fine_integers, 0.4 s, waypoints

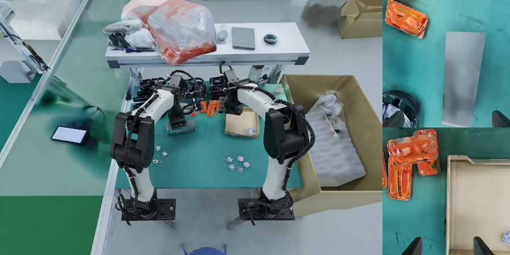R 417 -111 93, 29 -1 -96, -12 -99 -3, 50. L 380 120 98, 24 -7 -97, -95 -22 -22, 85. Camera -119 50 844, 51 1 -86, 0 -100 -2
41666,-11087,9323,-30930,1940,-4630,5040,37980,12028,9751,-23604,18933,-3566,8523

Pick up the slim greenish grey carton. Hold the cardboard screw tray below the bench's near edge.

41802,-11242,8425,-31179,2084,-4733,4919,37595,11840,8931,-23467,19182,-3259,8496
